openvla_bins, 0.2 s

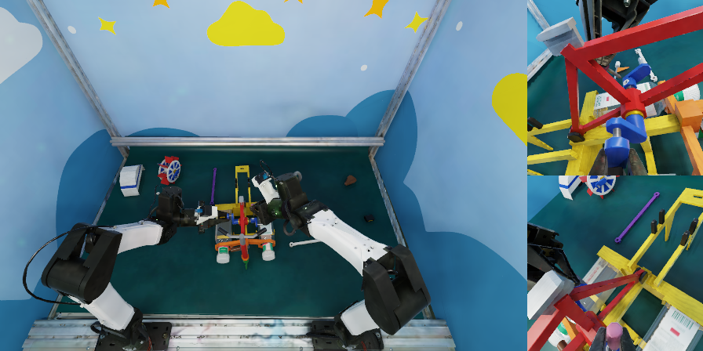R -28 105 822, -68 7 73, 68 -31 67, 10. L -127 139 843, 95 3 31, 8 94 -33, 15. Camera 871, 0 -63 -78

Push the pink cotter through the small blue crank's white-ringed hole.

126 133 129 127 127 127 0 128 128 128 128 128 128 0
